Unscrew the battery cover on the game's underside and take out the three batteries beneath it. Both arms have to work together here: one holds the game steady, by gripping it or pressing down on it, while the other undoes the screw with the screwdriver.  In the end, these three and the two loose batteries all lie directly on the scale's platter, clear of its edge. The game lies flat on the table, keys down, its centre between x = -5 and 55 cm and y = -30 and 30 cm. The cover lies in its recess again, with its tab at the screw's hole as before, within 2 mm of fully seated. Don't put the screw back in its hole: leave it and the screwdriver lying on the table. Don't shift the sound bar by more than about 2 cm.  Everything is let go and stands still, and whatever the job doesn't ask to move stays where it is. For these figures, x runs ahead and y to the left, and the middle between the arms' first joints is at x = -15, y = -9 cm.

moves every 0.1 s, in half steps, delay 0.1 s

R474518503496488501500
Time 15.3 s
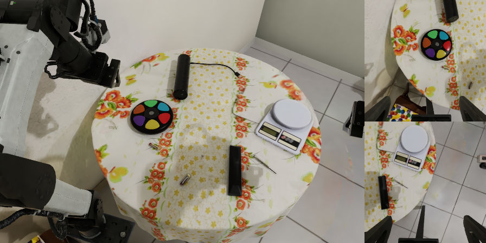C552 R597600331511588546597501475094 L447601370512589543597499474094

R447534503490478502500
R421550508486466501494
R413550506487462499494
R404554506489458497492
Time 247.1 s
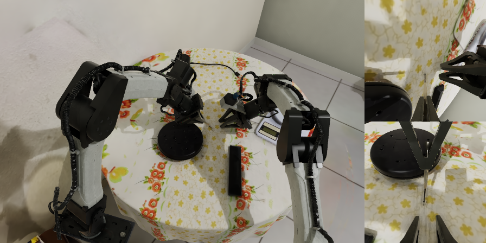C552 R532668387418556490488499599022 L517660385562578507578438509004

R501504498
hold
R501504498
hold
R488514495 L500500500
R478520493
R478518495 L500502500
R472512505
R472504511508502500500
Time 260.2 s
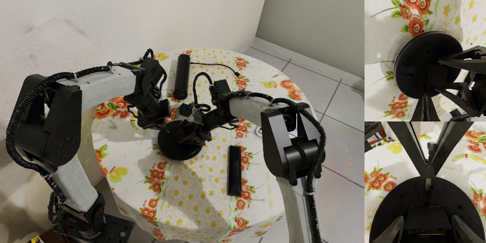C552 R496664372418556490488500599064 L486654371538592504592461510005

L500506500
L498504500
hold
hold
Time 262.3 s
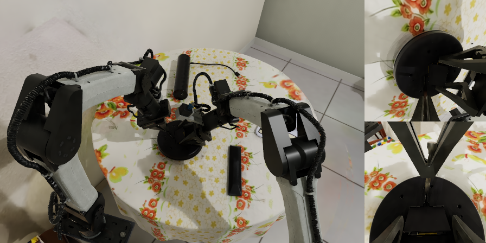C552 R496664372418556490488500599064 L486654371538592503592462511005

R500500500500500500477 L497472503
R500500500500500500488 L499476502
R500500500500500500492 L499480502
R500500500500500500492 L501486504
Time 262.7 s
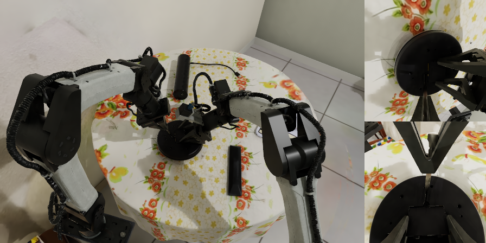C552 R496664372418556490488500599050 L485652371538593502592462511005

R502500500500500500492 L501492504
L501496504
hold
hold
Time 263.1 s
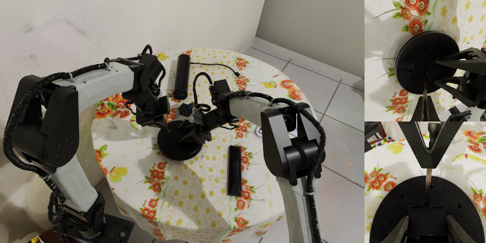C552 R496664372418556490488500599050 L485651371538592504592462510005

hold
L499494502
L496488501
L492476500
L487470499
L484462496
L482460492
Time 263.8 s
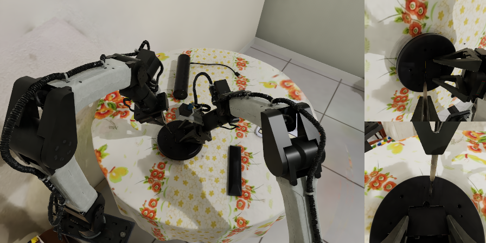C552 R496664372418556490488500599050 L484647372538592506592461510005

R502488500 L487474489
R504478499 L491488488
R505454497 L497502486494500501495
R504432491 L498504490
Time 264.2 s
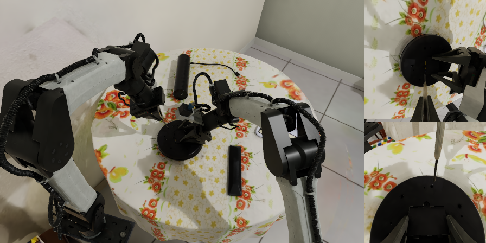C552 R496664371418556490488500599050 L482642372538592506592461510005

R506424457502490500490 L500504494
R509420423504482499490 L500504494
R513434381504470499490 L530486513508508482495
R517462345502464500490 L559470530520518464495
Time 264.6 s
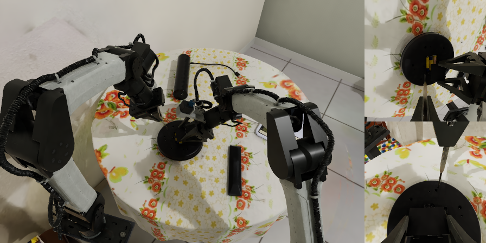C552 R498657367418556487484500599050 L482642372538592505592462510005

R514502327498460500490 L535488522516510459495
R514526325498458500490 L499510513512500460495
R511534357500468502490 L468538489499492473495
R510534384503478503490 L463552476492490485495
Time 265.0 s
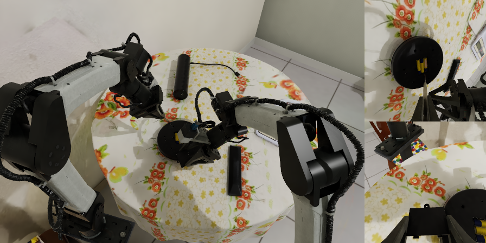C552 R501660340424557469465504594050 L480643372551586509585448510005

R506530416508488506490 L492542485495498489495
R499530440512492507490 L511530493499502490495
R494532468512496507490 L519516503504504491496
R492536485512496507490 L517512504502504491496
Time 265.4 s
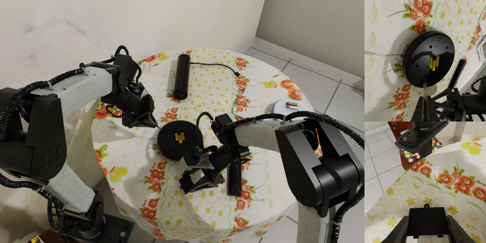C552 R502666328425557465461505592050 L478647370552585507584448513005

R493532498510498506490 L516510500500504494496
R495536497505498505490 L514512499500502494496
R498532490 L514512499500502494496
R500528485 L514512499499502494496
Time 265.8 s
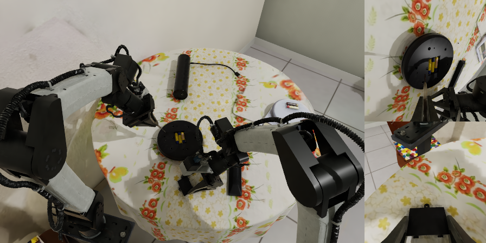C552 R501670329424557469461498592050 L478647371552585509584447513005

R500518484 L512510497499502494496
R500514484 L510506498
R500514484 L505506497
R501514481494498500490 L503504497
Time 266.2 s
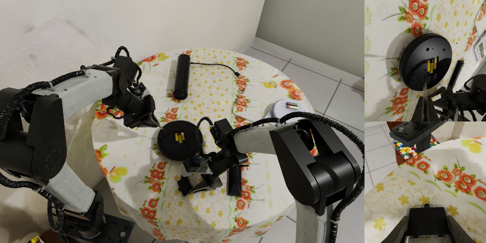C552 R501671329424557469461497592050 L479648371555583509582445512005

R502512483494498500490 L504504499
R501508487 L501504498
R500508494 L500504498
R501506496 L500504498
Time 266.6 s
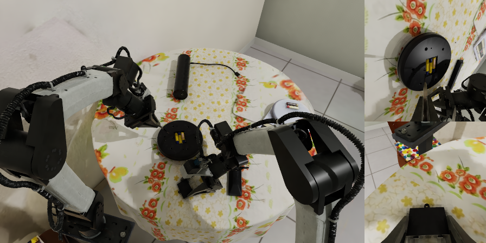C552 R501671328423555467460499592050 L479648371555583509582444511005

R503506497 L500504498
R503506497 L500504498
R504506499
R504506499
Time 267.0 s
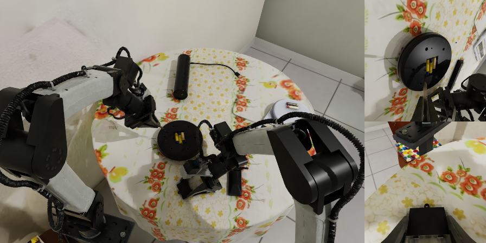C552 R501672328423555467460499592050 L479649371555583508582444512005

R504506499
R504506499
R504506499
R504506499
R504506499
R504506499
R504504499
R504504499
R504504499
R504504499
R504504499
R501504498499500496514
R501504498500500498513
R501484498500500498510
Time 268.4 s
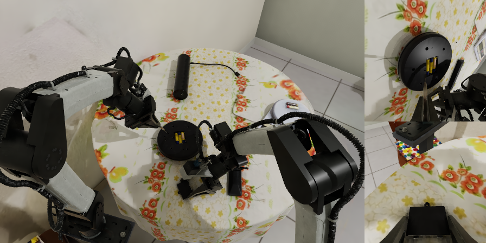C552 R502673327425557467460500592057 L479649371555583508582444512005

R494456500
R494434500
R494410501
R488396526502504508500
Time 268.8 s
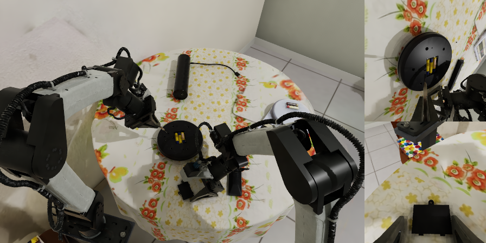C552 R503673326427559465459503591062 L479649371555583508582444512005

R480384552507510513500
R473388596510518514500
R475396620507526513500
R474408649505534513500
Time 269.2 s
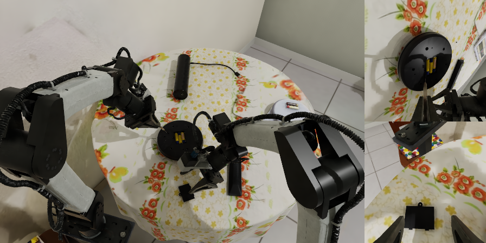C552 R501664332427560468461502592062 L479649371555583508582444512005

R477430661499538513500
R480456649492536510500
R480464641495532512500
R482464616497522513500
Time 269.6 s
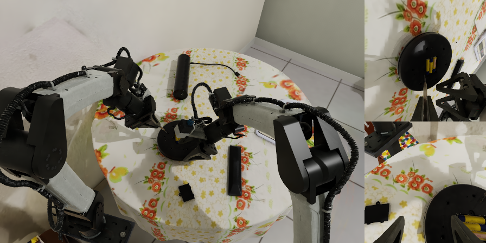C552 R498659357422561483478500598062 L479649371555583508582444512005

R484462599499514513500
R488472575501508512500
R492482558501506512500
R496490534499504513500
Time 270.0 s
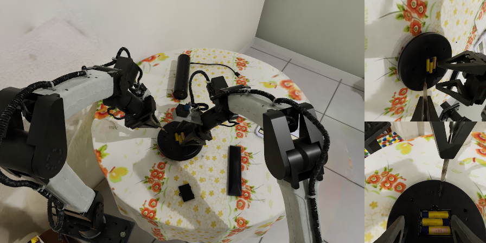C552 R496661369421560486482500598062 L479649371555583508582444512005

R496492526499504513500
R496480524503504514500
R494468524506504515500
R494464524506504515500
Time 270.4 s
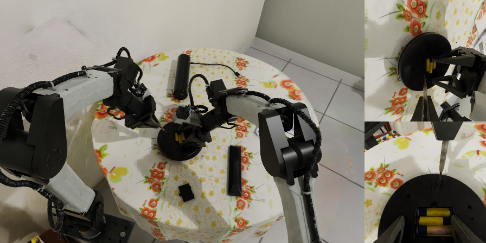C552 R496665369422561485483503598062 L479649371555583508582444512005

R494464524506504515500
R494464524505504513500
R494464524506504515500
R493464522505504513500
R495466522507502513500
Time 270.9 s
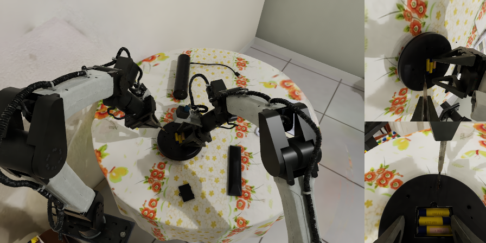C552 R496665369421560485484504599062 L479649371555583508582444512005

R494470518507500511500
R492476508506498509500
R492486500
R495494495
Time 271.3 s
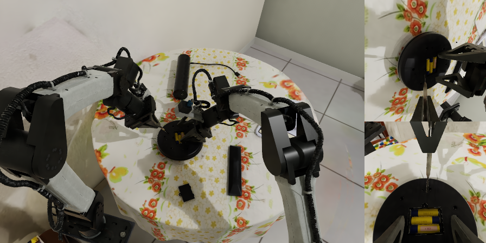C552 R496661372418556488485499599062 L479649371555583508582444512005

R497496495
R499498496
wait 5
R497508495 L508502500
R492518492500496498500 L516504500
R494528491 L523508500
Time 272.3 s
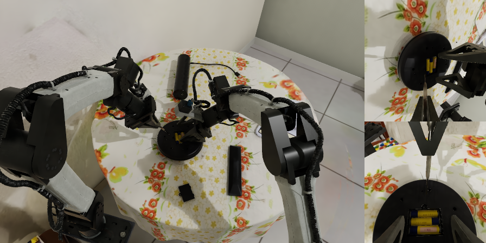C552 R496661372418556488485499599062 L480649370555583507583445512005

R494536491 L524508504
R494538491 L517504510
R494542491 L509504512
R495550489 L505504513506498499496
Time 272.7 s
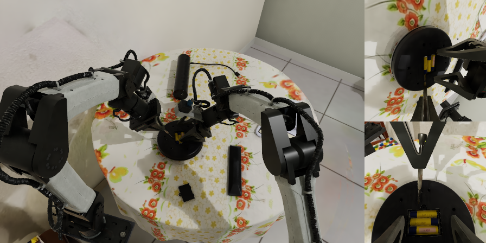C552 R496661373418555488485498599062 L483650369554584505583445512005

R495556489 L503508512
R497556486495496497500 L503504512
R497554486495496497500 L505506511506500499496
R497548486495496497500 L505508513506500499496
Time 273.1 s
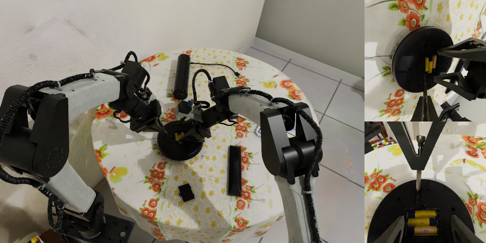C552 R495662373417555489485497599062 L483652369554584506583446513004

R497546486495498497500 L505508513506500499496
R497544486495498497500 L503504512506500499496
R496544484493498496500 L503500512506500499496
R497536488495498497500 L503496512506500499496
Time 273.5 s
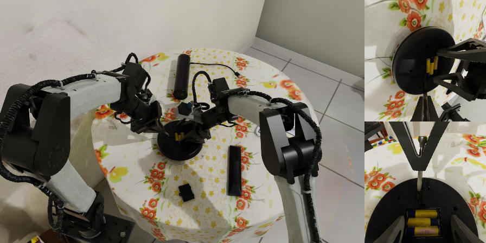C552 R495664372417555488484498599062 L483653369554584505583446513005

R498526492 L503496512506500499496
R500526494497498495500 L503496512506500499496
R500526494496500493500 L502498510506500499496
R502526493498500492500 L502498508
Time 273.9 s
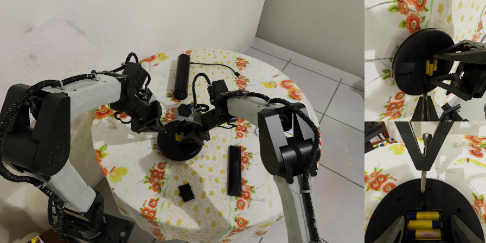C552 R495665372416553487483498599062 L483653370554584507583445512005

R503526495498500490500 L501498506
R503526495498500490500
R503526495498500490500
R503526495498500490500
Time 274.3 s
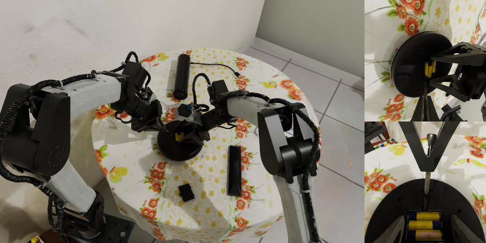C552 R495665372416553487483498599062 L484653370555583508583445511005

R503526495498500490500 L500500498
R503526495498500490500
R503526495498500490500 L500502498
R503526495498500490500
R503526495498500490500 L500504498
R503526495498500490500 L500504498
R503526495498500490500 L500506498
R503526495498500490500 L500506498
R503526495498500490500 L500506500
R503526495498500490500 L500504500
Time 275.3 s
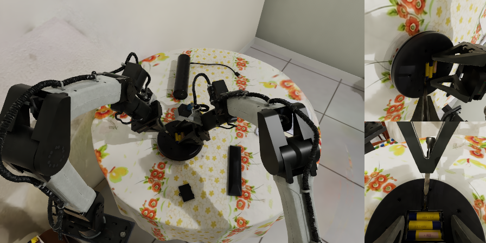C552 R495665372416553487483498599062 L484653370555583508583445511005

R503526495498500490500 L500504500
R503526495498500490500 L500506498
R503526495498500490500 L500508498
R503526495498500490500 L500508498
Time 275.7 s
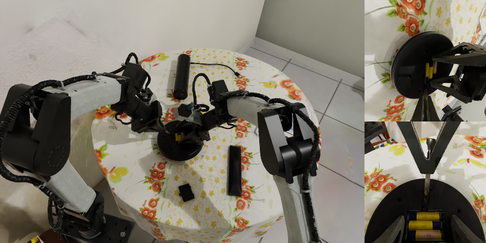C552 R495665372416553487483498599062 L484654370555583508583445511005

R503526495498500490500 L500506500
R503526495498500490500
R503526495498500490500
R503526495498500490500
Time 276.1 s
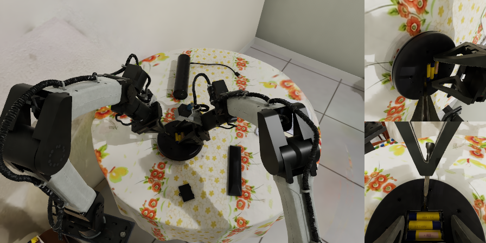C552 R495665372416553487483498599062 L484655370555583508583445511005

R503526495498500490500
R503526495498500490500
R503526495498500490500
R503526495498500490500
R503526495498500490500
R503526495498500490500
R503526495498500490500 L502504500
R503526495498500490500 L504508501
R503526495498500490500 L506512500
R503526495498500490500 L509512502
R503526495498500490500 L507510502501498489496
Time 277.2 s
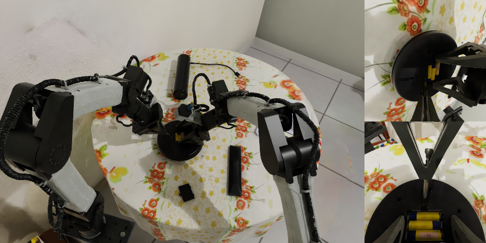C552 R495665372416553487483498599062 L484656370555584507583445511005

R503526495498500490500 L505508503503496481496
R503526495498500490500 L504508501504494474496
R505526495498500490500 L508508500505496470496
R505526495498500490500 L511506503504498483496
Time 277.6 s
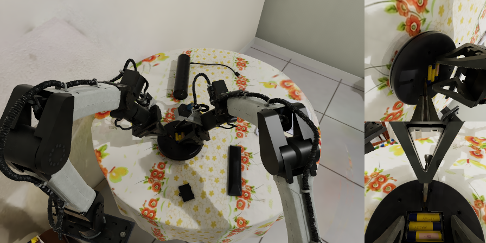C552 R494665372416553487483498599062 L484658370561579510578438513005

R505526495498500490500 L515502502502498493496
R505526495498500490500 L511500501
R505526497498500490500 L506500500
R505526497498502490500
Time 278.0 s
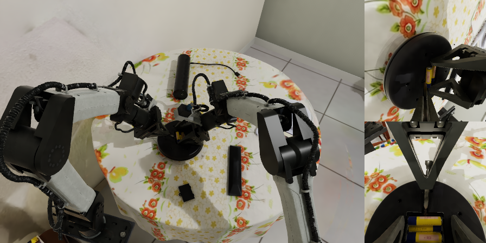C552 R494665372416552487483498599062 L486658370564576511574435513005

R505526497498502490500
R503520495498502490500
R501516496498502490500
R501512496498502490500
R501508496498502490500
R501508496498500490475
R501508496498500490474
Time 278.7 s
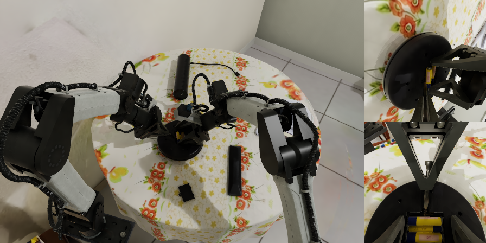C552 R494665372416552486483498599056 L486658370564576511574435513005

R504508499499502490486
R505506503499502490493
R505506503500502492493
R504506501500502492493
R504506501500502492490
R504506501500502492490
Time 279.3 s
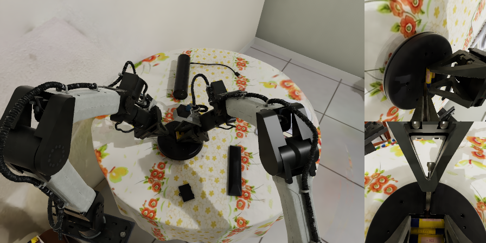C552 R494665371416553486483498598044 L486658371564576512575435513005

R504504501500502492490
R504504501500502492490
R504504501500502492490
R504504501499502494490
R504504501499502494490
R504504501499502494490
R504504501499502494490
R504504501499502494490
R504502501499502494490 L498504499
R504500501499502494490 L496508499
R504496499500502494490 L496508499
R504490499499502494490 L496508499
R504484499499502494490 L496508499
R504476499499502494490 L496508499
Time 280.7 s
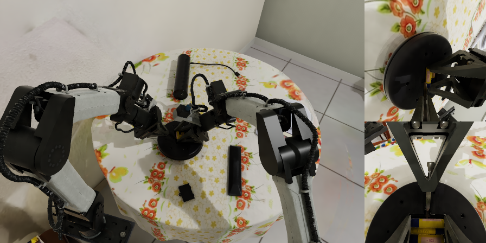C552 R494665371417554486483499598044 L486658371564576512575435513004

R504470499499502494490 L496508499
R504466499 L496508499
R504460499 L496508499
R504460499 L496508499
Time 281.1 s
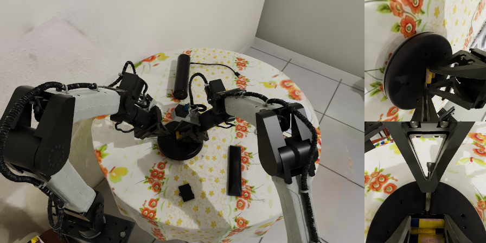C552 R494665371419557486483499598044 L486658371564576512575435513004

R504454499 L498508499
R504448499 L498508499
R504444499 L497508497
R504444499 L495508497
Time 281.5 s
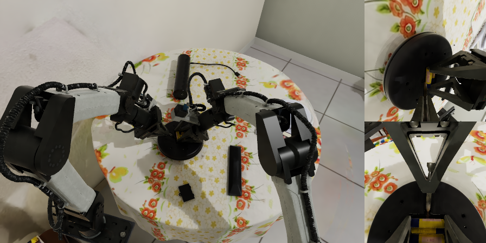C552 R494665371420558486483500598044 L486658371565575512574434513004

R502444501 L495508497
R502446501501500506490 L495508497
R502446501501500506490 L495508497
R500446502502500508490 L495508495
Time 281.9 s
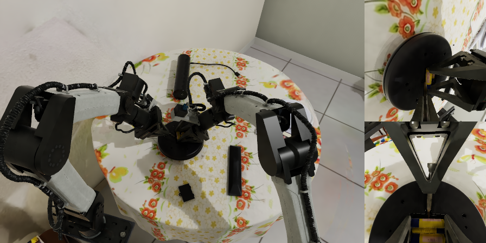C552 R494665371421559486483501599044 L486658371565575512574434512004

R500446502502500510490 L495506495
R500448502502500510490 L495506495
R499450502504500509490 L495506495
R497452505507500511490 L495506495
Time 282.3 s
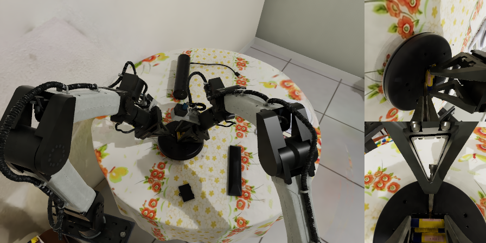C552 R494663370421559484483503598044 L486658371565575512574433512004

R495462505506500509490 L495506495
R497482505503500505490 L495506497
R499500504 L495506497
R501508504 L495506495
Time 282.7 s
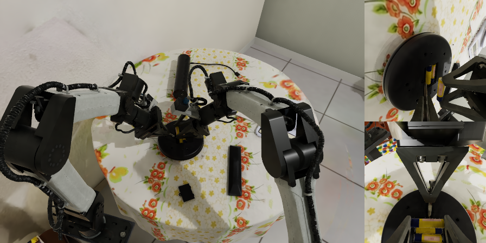C552 R493657370419556486482499598044 L486658371566575512574433512004

R501510504 L495506495
R501510504 L495506495
R501510504 L495506495
R501510504 L495506495
R500510502 L495506495
R502512501 L495506495
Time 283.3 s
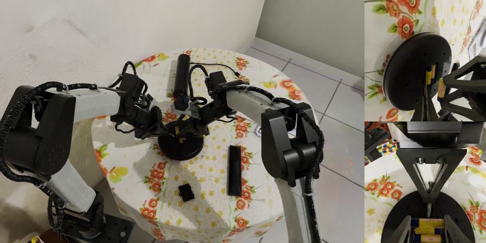C552 R493656370418556486482499598044 L486658371566575512574433512004

R502512501 L495506495
R502512501 L495506495
R502512501 L495506495
R502512501 L495506495
R502512500 L495506495
R502512500 L495506495
R500510498 L495506495
R500508498 L495506495
R500506498 L495506495
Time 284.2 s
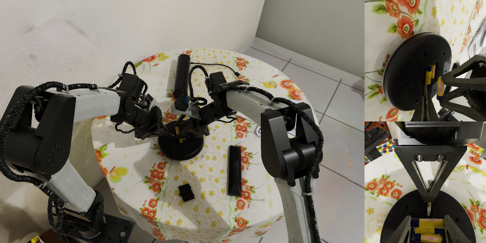C552 R493657371419556486482500598044 L486658371566574512574433511004

L495506495
L495506495
R509488502500504498490 L491502496
R516472504499508496490 L488498495
R538470511495520489490 L486496495
R558466518492532484490 L483492496
